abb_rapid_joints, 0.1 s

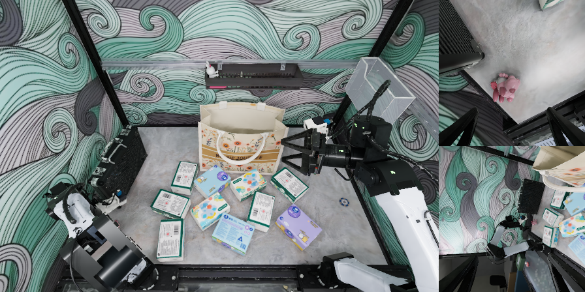R joints 11 64 79 -41 -60 57, 231 -113 430, 28 94 -21, 12 -25 -96, 93. L joints 52 76 52 -60 7 91, 161 469 104, 16 -1 -99, -64 -76 -10, 93. Camera -125 66 880, 64 0 -77, 0 -100 0
T_ROB_R: MoveAbsJ [10.8,64.2,78.8,-40.7,-60.3,57.1], vmax, fine, tool0;
T_ROB_R: g_MoveTo 93.0;
T_ROB_L: MoveAbsJ [52.3,76.2,51.5,-60.0,7.2,91.1], vmax, fine, tool0;
T_ROB_L: g_MoveTo 93.2;

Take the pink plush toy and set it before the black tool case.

Stop;
